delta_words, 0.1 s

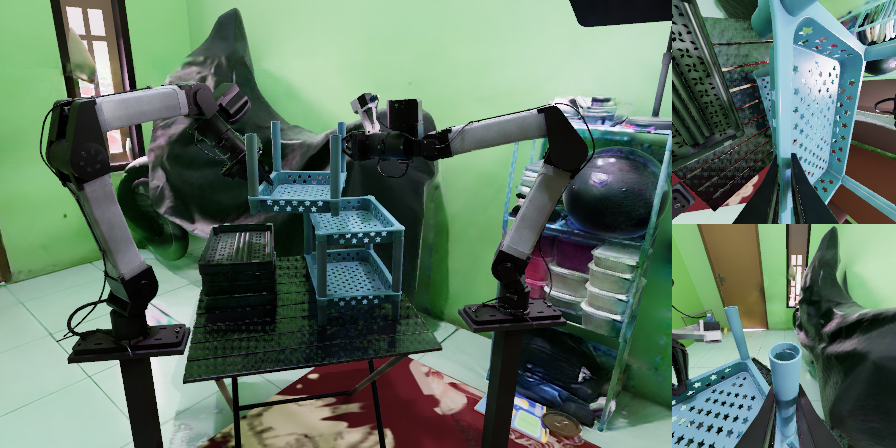R 16 155 1106, -75 7 66, 66 1 75, 20. L -156 228 1002, 63 76 17, 77 -63 -5, 12. Camera 504, 0 31 95, 100 0 0

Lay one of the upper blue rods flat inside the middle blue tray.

R left 2 up 8 away 8 tipnear 2 tipleft 1 close 20 L right 0 tipaway 0 close 12
